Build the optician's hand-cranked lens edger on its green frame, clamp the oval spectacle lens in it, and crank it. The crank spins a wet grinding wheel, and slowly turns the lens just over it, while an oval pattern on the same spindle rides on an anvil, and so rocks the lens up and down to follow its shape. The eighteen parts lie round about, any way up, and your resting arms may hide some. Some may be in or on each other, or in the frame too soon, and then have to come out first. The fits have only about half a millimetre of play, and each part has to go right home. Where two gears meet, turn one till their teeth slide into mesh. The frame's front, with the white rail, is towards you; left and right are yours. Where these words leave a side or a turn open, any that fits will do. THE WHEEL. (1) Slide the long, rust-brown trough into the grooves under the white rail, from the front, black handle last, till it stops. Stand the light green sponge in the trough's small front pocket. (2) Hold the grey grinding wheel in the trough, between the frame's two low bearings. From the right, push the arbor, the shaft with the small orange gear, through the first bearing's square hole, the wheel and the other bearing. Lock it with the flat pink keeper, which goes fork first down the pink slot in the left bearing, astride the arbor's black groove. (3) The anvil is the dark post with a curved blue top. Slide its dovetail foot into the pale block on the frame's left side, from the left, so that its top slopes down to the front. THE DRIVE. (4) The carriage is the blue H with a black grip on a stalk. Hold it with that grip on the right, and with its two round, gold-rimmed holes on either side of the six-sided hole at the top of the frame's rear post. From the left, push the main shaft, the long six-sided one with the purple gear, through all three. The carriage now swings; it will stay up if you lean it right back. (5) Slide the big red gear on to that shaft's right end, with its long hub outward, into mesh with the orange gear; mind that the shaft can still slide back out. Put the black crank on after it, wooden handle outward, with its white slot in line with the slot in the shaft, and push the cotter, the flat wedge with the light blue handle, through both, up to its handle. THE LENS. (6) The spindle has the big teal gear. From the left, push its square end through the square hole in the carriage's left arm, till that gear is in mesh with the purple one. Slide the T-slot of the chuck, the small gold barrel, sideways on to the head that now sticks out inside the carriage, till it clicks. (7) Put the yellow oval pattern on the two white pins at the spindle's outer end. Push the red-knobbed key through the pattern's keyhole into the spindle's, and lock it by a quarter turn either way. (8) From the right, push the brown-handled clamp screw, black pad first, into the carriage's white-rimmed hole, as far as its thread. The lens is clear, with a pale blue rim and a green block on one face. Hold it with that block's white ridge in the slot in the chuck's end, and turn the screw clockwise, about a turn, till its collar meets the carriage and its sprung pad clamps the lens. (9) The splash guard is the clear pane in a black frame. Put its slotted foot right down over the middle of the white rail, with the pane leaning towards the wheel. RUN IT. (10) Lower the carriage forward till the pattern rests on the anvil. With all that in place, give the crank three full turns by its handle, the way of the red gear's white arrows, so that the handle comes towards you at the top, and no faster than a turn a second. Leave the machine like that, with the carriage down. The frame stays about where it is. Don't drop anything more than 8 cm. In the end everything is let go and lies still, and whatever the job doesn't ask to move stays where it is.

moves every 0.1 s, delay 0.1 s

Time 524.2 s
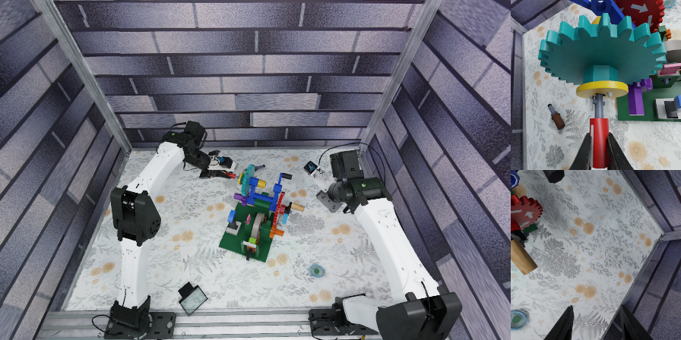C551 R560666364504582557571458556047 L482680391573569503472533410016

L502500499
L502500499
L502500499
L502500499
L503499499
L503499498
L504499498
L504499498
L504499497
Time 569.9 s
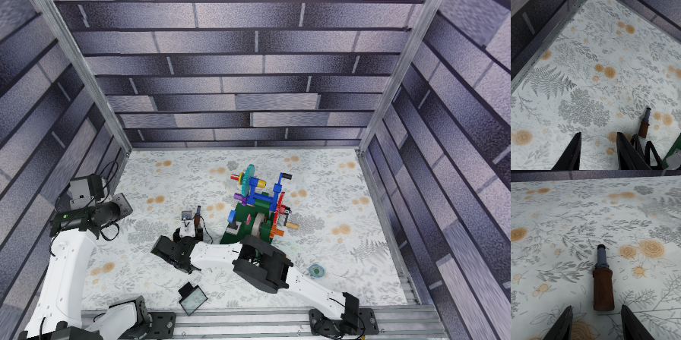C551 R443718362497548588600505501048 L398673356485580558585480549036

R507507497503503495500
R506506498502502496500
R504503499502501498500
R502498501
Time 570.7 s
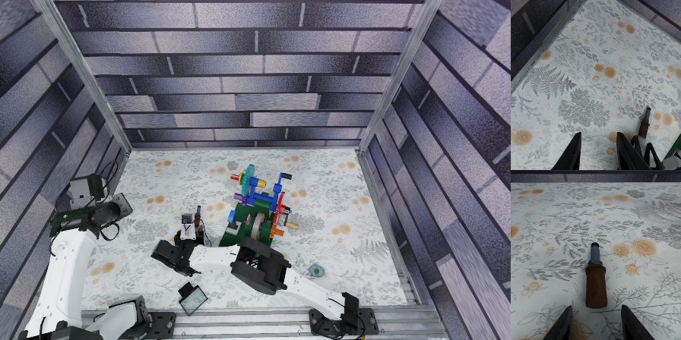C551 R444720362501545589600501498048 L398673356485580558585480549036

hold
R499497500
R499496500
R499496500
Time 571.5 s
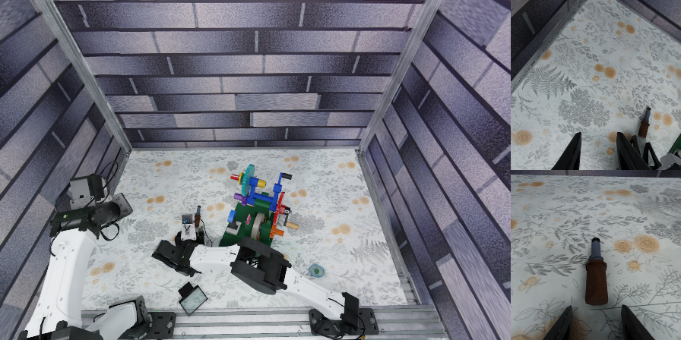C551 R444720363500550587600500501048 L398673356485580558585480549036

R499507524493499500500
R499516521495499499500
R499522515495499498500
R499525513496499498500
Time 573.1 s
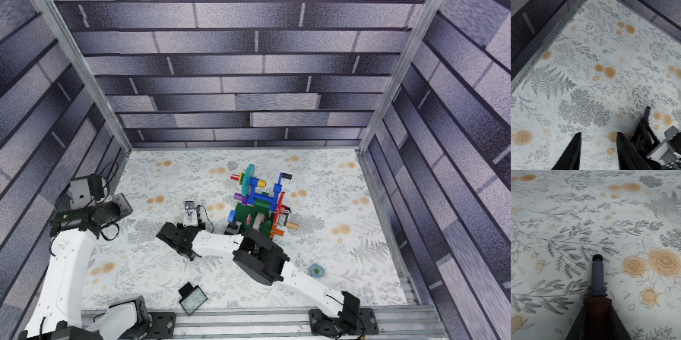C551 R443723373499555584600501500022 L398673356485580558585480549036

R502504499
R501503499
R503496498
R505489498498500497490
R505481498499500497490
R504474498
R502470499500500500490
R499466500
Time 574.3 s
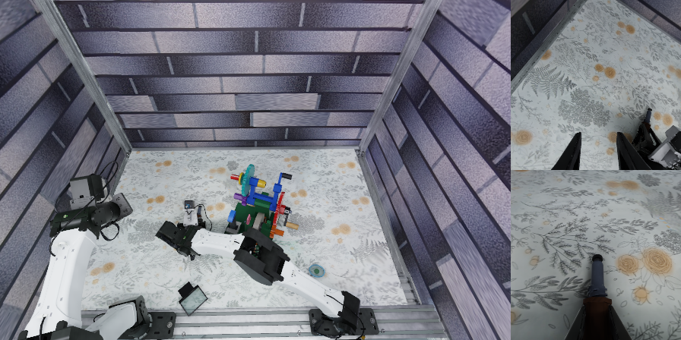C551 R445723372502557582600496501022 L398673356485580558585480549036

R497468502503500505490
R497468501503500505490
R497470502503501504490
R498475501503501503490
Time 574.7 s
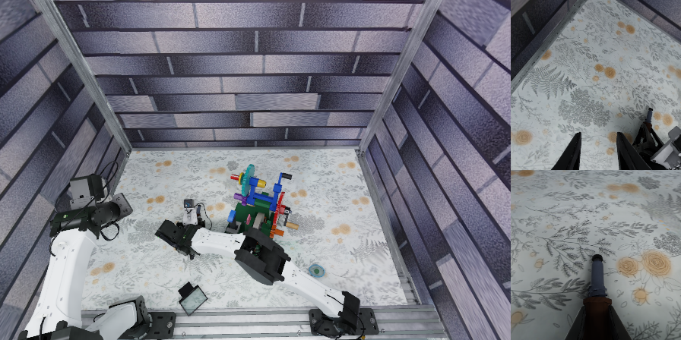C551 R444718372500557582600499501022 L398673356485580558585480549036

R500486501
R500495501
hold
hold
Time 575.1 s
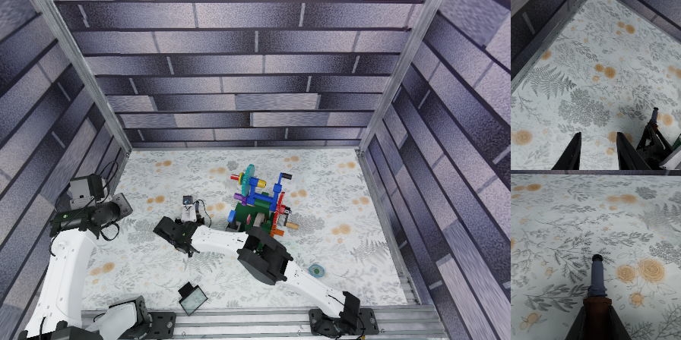C551 R444715372499556583600500501022 L398673356485580558585480549036

hold
hold
hold
R500502500
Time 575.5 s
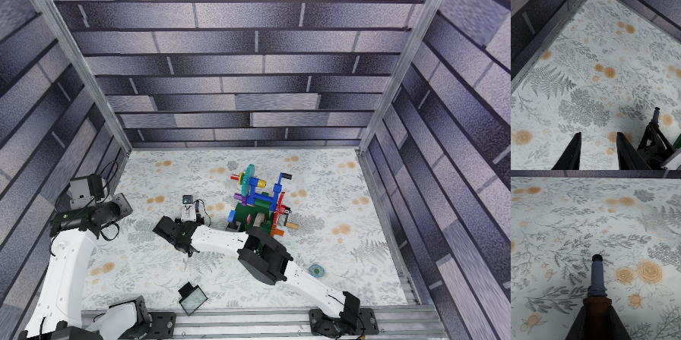C551 R444714373500555583600500500022 L398673356485580558585480549036

R500504500
R500504500
R500504500
R503490500501496500490
R506476500502492499490
R516456499502488498490
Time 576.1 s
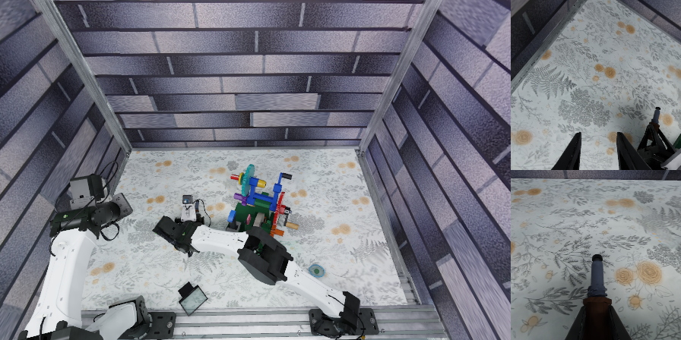C551 R446714372500555583600497502022 L398673356485580558585480549036

R520434500503486500490
R524421502503485502490
R525420502503485502490
R526430500503483501490
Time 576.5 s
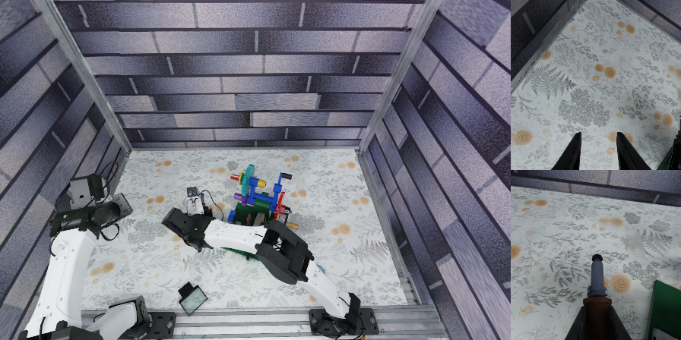C551 R455692372492552585599495512022 L398673356485580558585480549036

R526441497502481499490
R530450495502477497490
R531451494504473497490
R538454492505470497490
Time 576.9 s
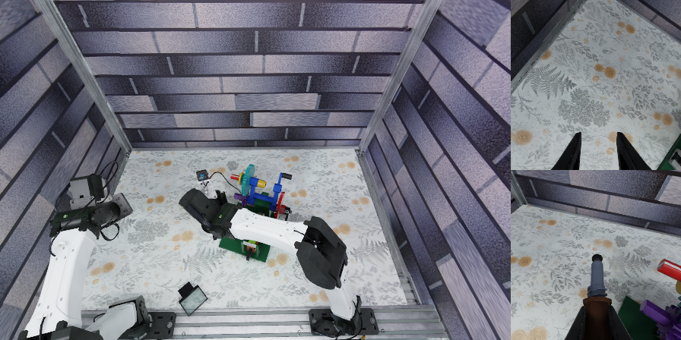C551 R468674372480551584596492527022 L398673356485580558585480549036

R540456491506468497490
R542461489506466498490
R541465487505465498490
R541470484505463497490
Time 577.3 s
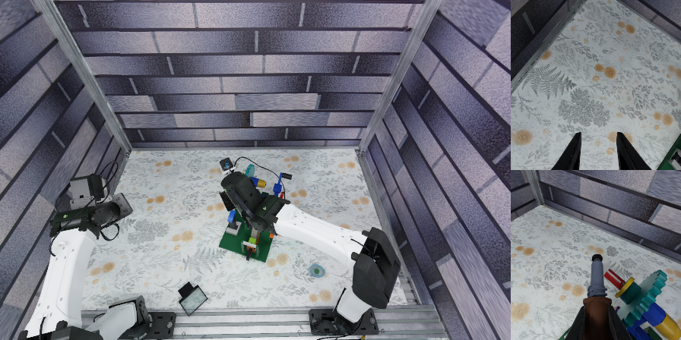C551 R487659371463548580587488548022 L398673356485580558585480549036

R540473480504462496490
R540476476504460496490
R538477472504459496490
R540479474507458497490
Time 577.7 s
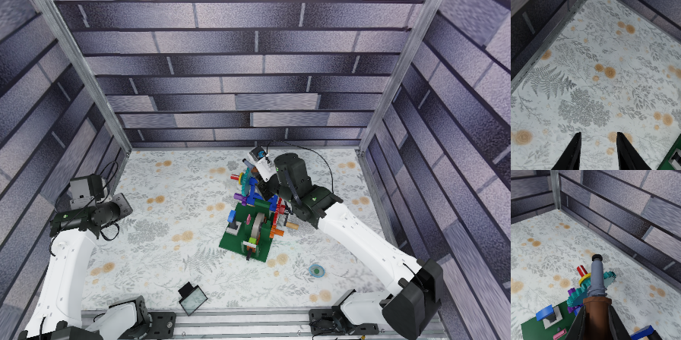C551 R508647371446544572573482566022 L398673356485580558585480549036

R542477477512457498490
R542494483513462499490
R539512484513467500490
R527538483510471500490
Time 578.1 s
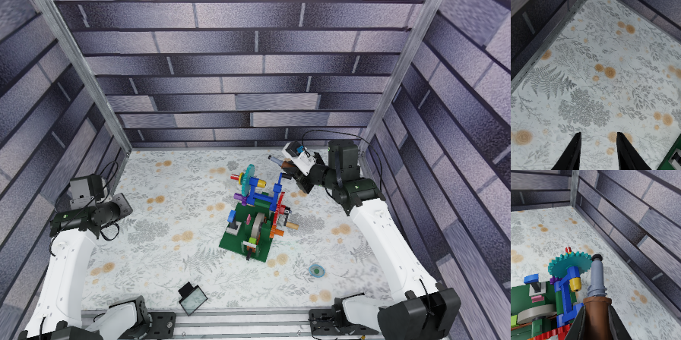C551 R530644373434541563556472578022 L398673356485580558585480549036

R520558484507474500490
R514563485505476501490
R513558490506479502490
R513549493505483503490
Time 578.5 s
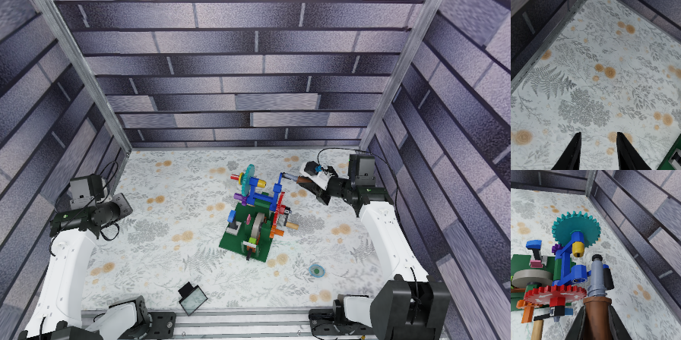C551 R541664370427545552543470585022 L398673356485580558585480549036

R511542494505485504490
R503531496504487505490
R497525498503489506490
R486515496502491507490
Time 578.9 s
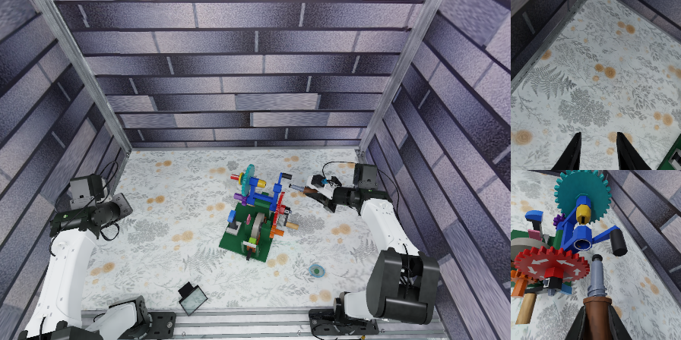C551 R546677371425546548536468588022 L398673356485580558585480549036

R479508495500492508490
R480503494500493508490
R483501493499494508490
R488502493498495508490
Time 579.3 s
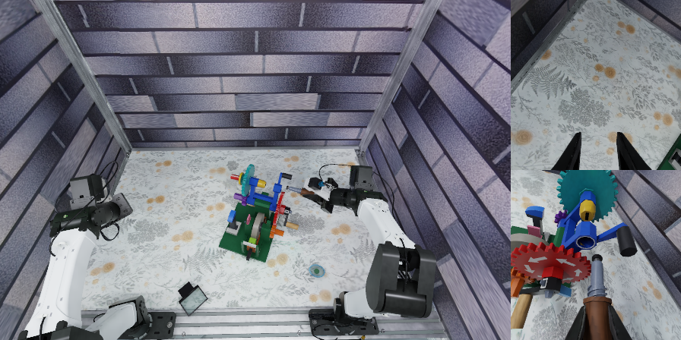C551 R544678372424545547534466588022 L398673356485580558585480549036

R490503492497495508490
R490503491497495507490
R490503491497495507490
R491503492498495507490
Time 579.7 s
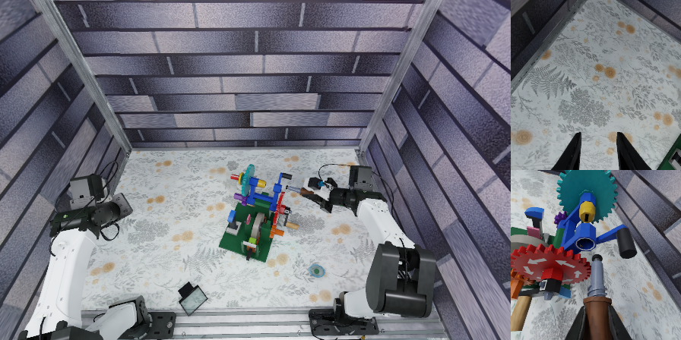C551 R544679371424544547535467588022 L398673356485580558585480549036

R492501494498496506490
R494498496499497505490
R496497498500498503490
R498497499
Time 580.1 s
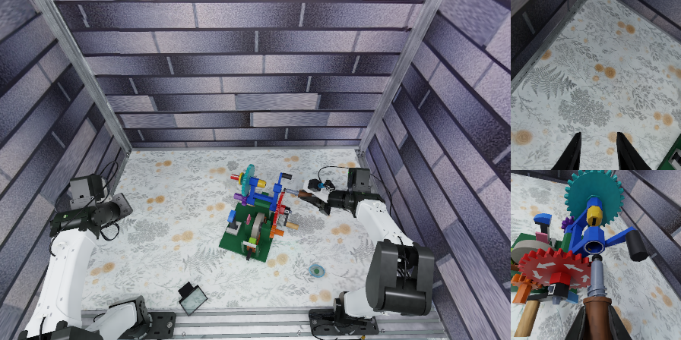C551 R542679370420541543533471590022 L398673356485580558585480549036

hold
hold
hold
hold
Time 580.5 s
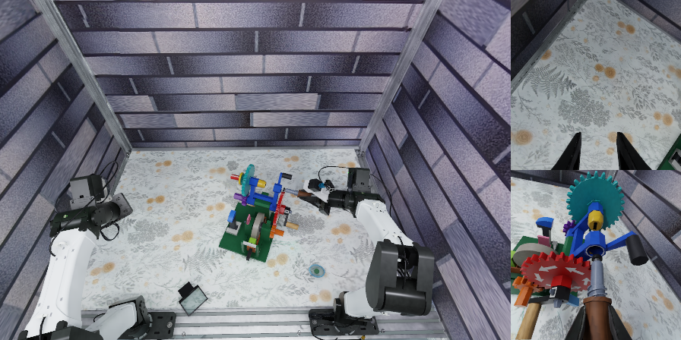C551 R541678370419540543533471590022 L398673356485580558585480549036

R499500501501500499490
R498500502502501499490
R497500502
R497500501
R497499501502501498490
R496498502502501498490
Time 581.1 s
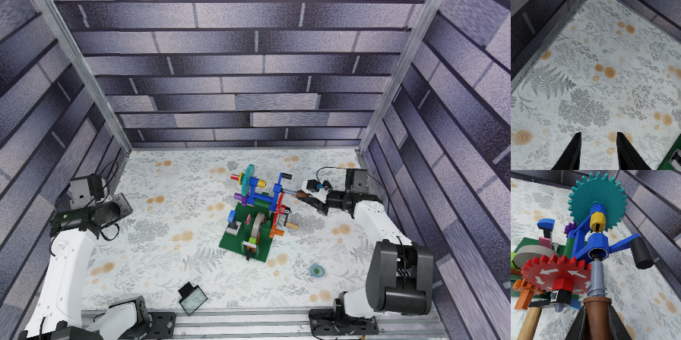C551 R539679370418540542532471590022 L398673356485580558585480549036

R498498502502501498490
R500498502502502498490
R501499501502502498490
R502500500501502497490
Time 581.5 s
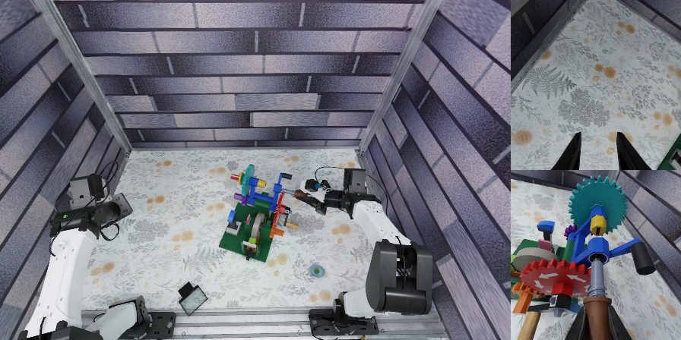C551 R538679370418539542532470590022 L398673356485580558585480549036

R502499500501502497490
R502499500501502497490
R502500500501502498490
R502500499
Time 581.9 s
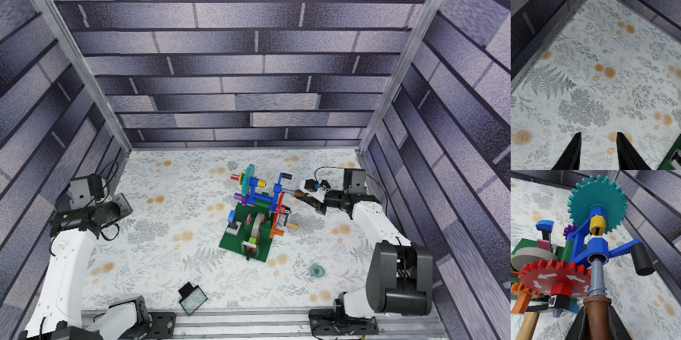C551 R539679370419540543532469589022 L398673356485580558585480549036

hold
hold
hold
hold
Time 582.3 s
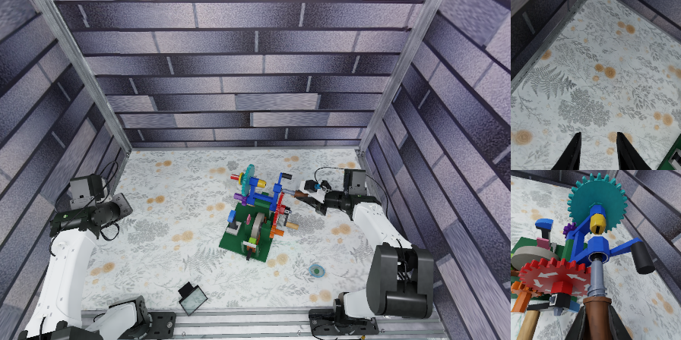C551 R539679370420540544533469589022 L398673356485580558585480549036

hold
R499500503500501499490
R497500504499501499490
R495500504
R493499504
R492499503
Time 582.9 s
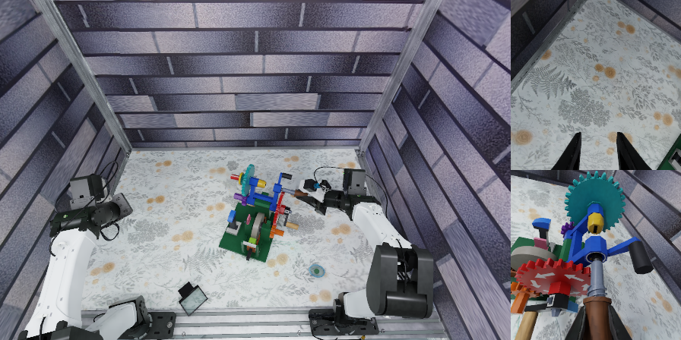C551 R538679371420541545534469589022 L398673356485580558585480549036

R493499503
R495499503
R496499504
R495499504
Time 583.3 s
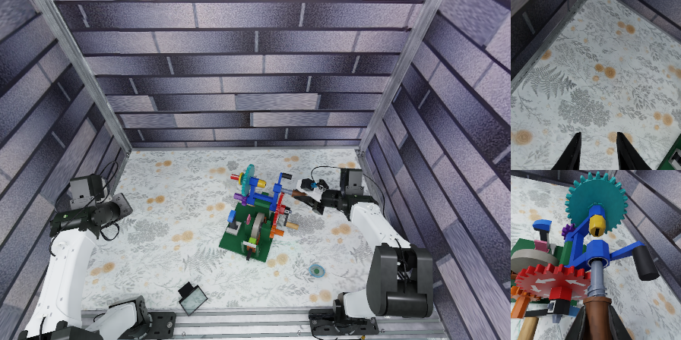C551 R537679371420541544534470589022 L398673356485580558585480549036

R494499504
R493499504
R500500500500500500490
R500500500
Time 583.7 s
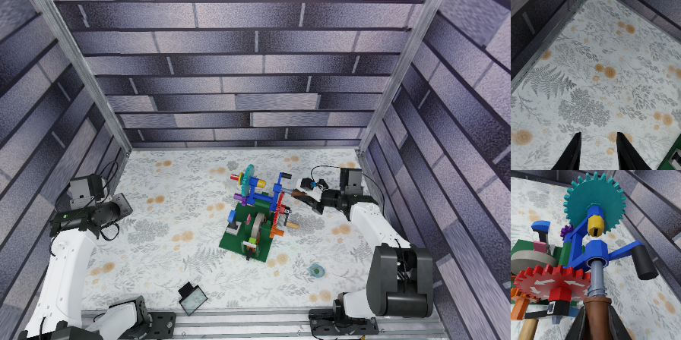C551 R536679371421541545535471589022 L398673356485580558585480549036

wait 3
R499499501505498498490
R499498502510496496490
R499498502512496494490
R499498502512498494490
R498498499506499496490
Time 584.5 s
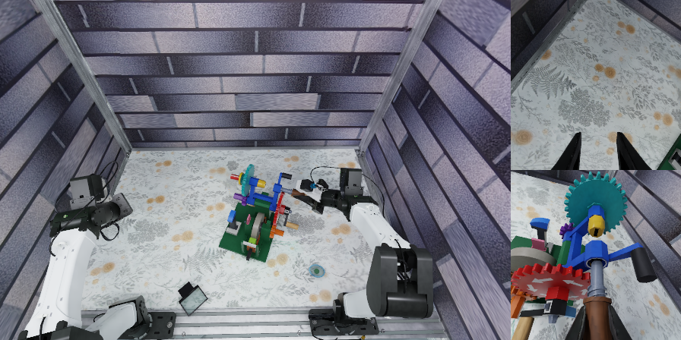C551 R537679371421541546532464587022 L398673356485580558585480549036

R497499497500500499490
R496500497495500502490
R496500497491500504490
R495501497488500506490
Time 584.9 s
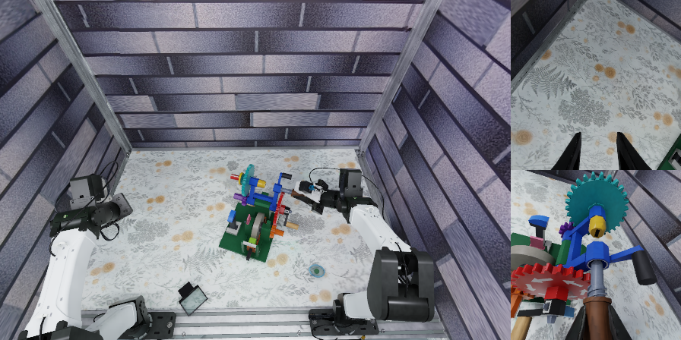C551 R536678371422541547533463587022 L398673356485580558585480549036

R494501497486499507490
R494500500487498507490
R493499503488497506490
R494500504493497503490
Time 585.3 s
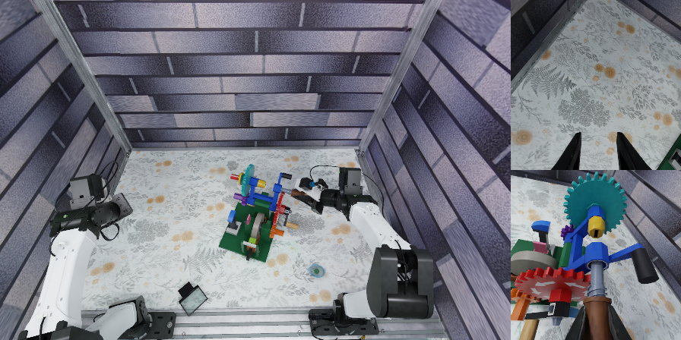C551 R536678371421543544535473590022 L398673356485580558585480549036

R495500504498497501490
R494500502503498499490
R493499501506498498490
R494499502506498498490
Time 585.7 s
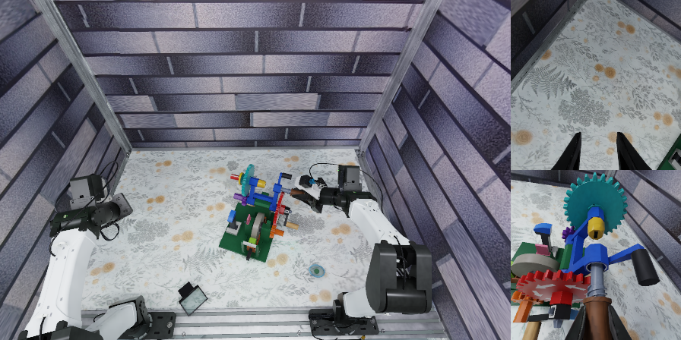C551 R535678371420543542534474590022 L398673356485580558585480549036

R496500501505499498490
R498501501503499499490
R498501501
R500500500500500500490
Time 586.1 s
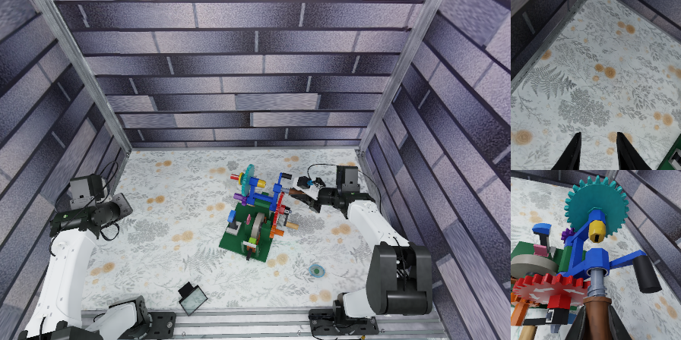C551 R534678372420542543533471590022 L398673356485580558585480549036

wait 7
R499500501501500500490
R499499503
R498500503502501501490
R497500504
R495500504
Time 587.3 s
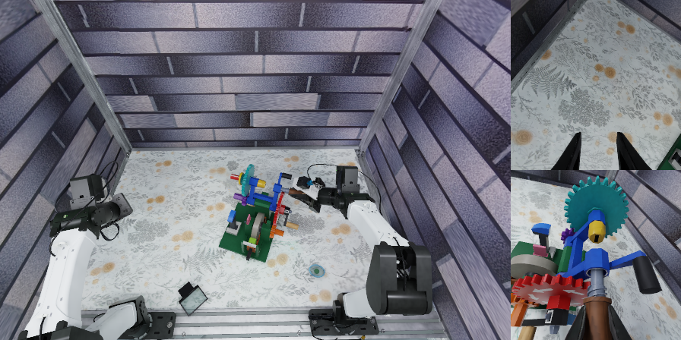C551 R534678372420541544533470589022 L398673356485580558585480549036

R494500504
R493500505
R493500505
R492501505
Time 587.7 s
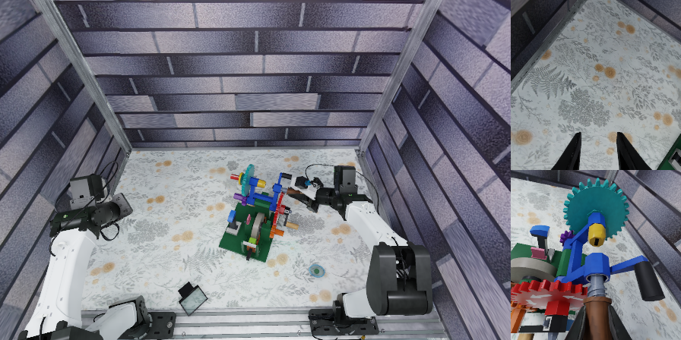C551 R532678372420541544533469589022 L398673356485580558585480549036

R491501504
R493501503
R495501503
R497501502
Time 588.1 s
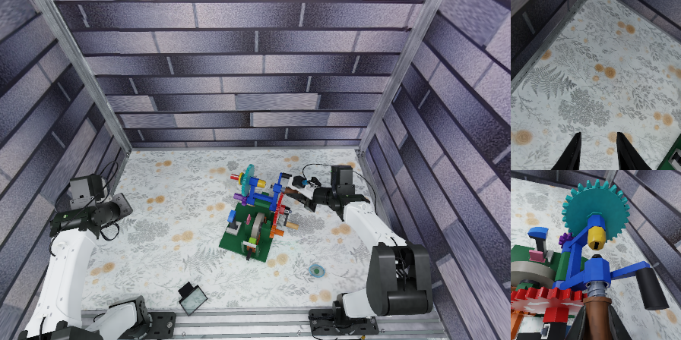C551 R530678373421541545534469589022 L398673356485580558585480549036

R497501502
R497501502
R497501502
R497501502
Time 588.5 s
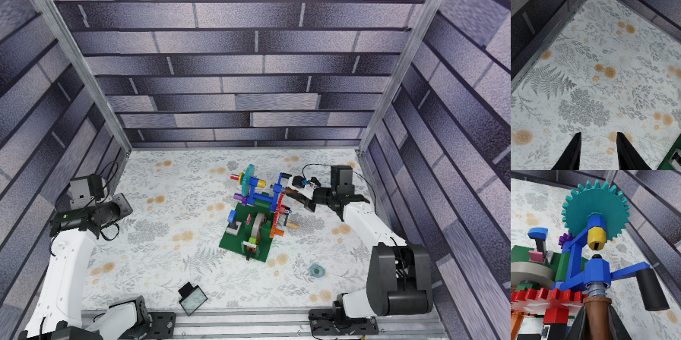C551 R530678373421541545534469589022 L398673356485580558585480549036

R498501502
R499501502
hold
hold
